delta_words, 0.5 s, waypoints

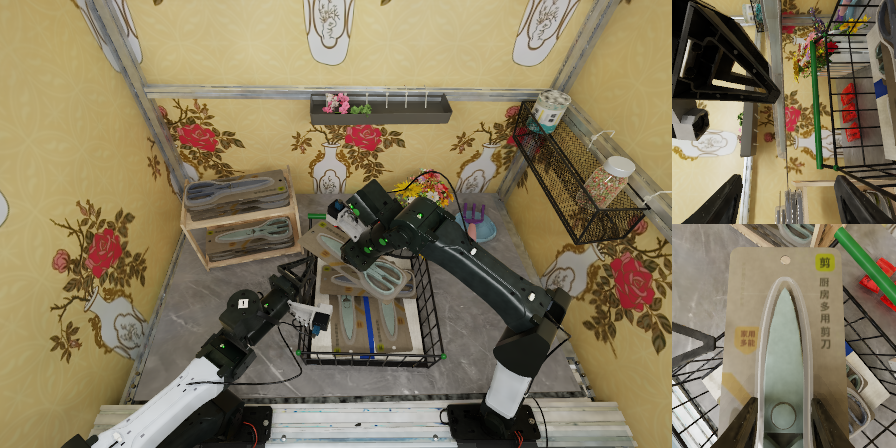R 34 609 420, -39 86 34, 65 0 76, 38. L -59 629 385, 63 3 78, -2 100 -2, 68. Camera 884, 0 77 64, 100 0 0

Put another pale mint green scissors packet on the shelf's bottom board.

R right 0 tipaway 0 close 38 L right 13 up 2 near 4 tipaway 1 cw 2 tipright 1 open 1
